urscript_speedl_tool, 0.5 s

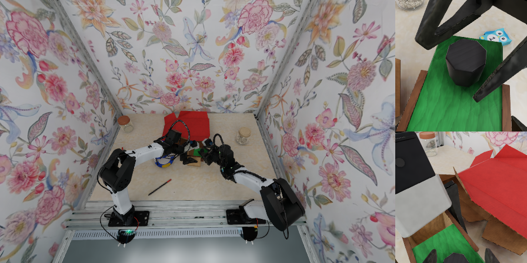R 28 728 444, -69 33 65, 69 0 73, 45. L -15 778 441, 82 57 4, 5 0 -100, 88. Camera 881, 0 78 63, 100 0 0

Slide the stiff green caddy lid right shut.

speedl(in_tool([0.023, -0.002, -0.071, 0.00, 0.01, 0.01]), a=5) # right
rq_move(134) # right
speedl(in_tool([0.000, 0.000, 0.001, -0.01, 0.00, 0.00]), a=5) # left
rq_move(18) # left
